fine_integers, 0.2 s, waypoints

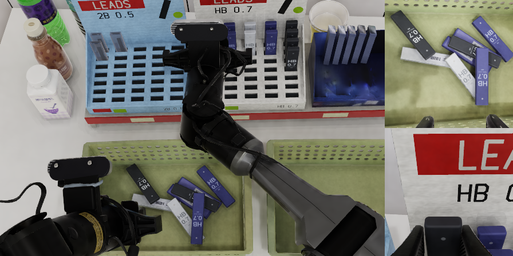R 536 96 164, 95 5 -31, 5 -100 0, 19. L 192 176 199, 45 -16 -88, 5 -98 20, 30. Camera -3 -3 879, 44 14 -89, 10 -99 -10
53645,9558,16444,-25185,-632,-18239,1921,19199,17606,19859,28726,1433,6689,2975

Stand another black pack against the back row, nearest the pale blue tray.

53606,9692,16276,-25178,-753,-18245,764,19194,17603,19856,28727,1428,6688,2964
